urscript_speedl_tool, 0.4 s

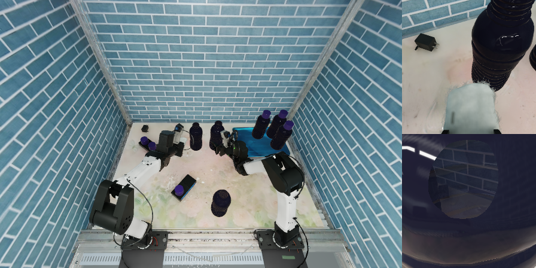R 114 763 601, -56 16 81, 82 1 57, 73. L -102 714 535, 28 59 76, 94 1 -35, 34. Camera 882, 1 76 65, 100 -2 0

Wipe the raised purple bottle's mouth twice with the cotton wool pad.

speedl(in_tool([-0.002, -0.093, -0.017, 0.29, 0.00, -0.04]), a=5) # right
rq_move(165) # right
speedl(in_tool([0.115, 0.042, -0.057, -0.01, 0.01, 0.02]), a=5) # left
rq_move(255) # left
